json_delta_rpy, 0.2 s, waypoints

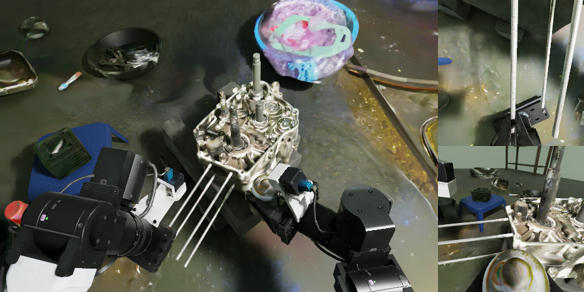R 239 -28 249, 59 79 -17, 81 -59 6, 46. L 148 150 224, 24 -12 -96, -46 -89 -1, 6. Camera -15 -7 738, 58 10 -81, 6 -99 -8

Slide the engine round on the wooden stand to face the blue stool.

{"right": {"position": {"x": -20.3, "y": 19.5, "z": 10.5}, "rotation": {"roll": 1.6, "pitch": -1.5, "yaw": 8.4}, "grip": 0.02}, "left": {"position": {"x": 19.6, "y": 8.4, "z": 26.7}, "rotation": {"roll": 0.1, "pitch": -8.1, "yaw": 2.3}, "grip": 0.00}}
